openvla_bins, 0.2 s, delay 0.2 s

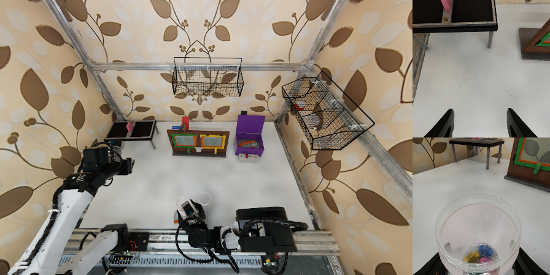R -97 321 684, -60 -42 68, 79 -49 38, 68. L -368 113 686, 1 -9 100, 100 1 -1, 59. Camera 801, 0 -63 -78

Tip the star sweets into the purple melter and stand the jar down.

128 128 128 128 128 128 153 128 128 128 128 128 128 156
